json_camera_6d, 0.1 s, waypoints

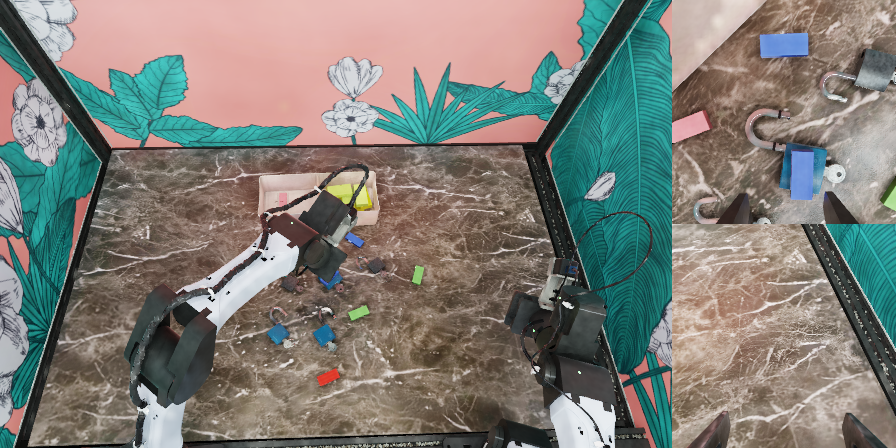R 375 145 820, 20 -29 94, 96 24 -13, 68. L -22 78 924, 19 23 96, 80 53 -28, 44. Camera 920, 0 -49 -87
{"right": {"position": [0.375, 0.145, 0.820], "rotation": [0.183, -0.927, -0.327, 0.962, 0.237, -0.133], "gripper": 0.068}, "left": {"position": [-0.022, 0.078, 0.924], "rotation": [0.575, -0.814, 0.080, 0.797, 0.535, -0.281], "gripper": 0.044}}

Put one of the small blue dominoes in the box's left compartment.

{"right": {"position": [0.375, 0.145, 0.819], "rotation": [0.183, -0.927, -0.328, 0.962, 0.238, -0.134], "gripper": 0.068}, "left": {"position": [-0.008, 0.084, 0.920], "rotation": [0.599, -0.801, 0.017, 0.765, 0.565, -0.309], "gripper": 0.045}}
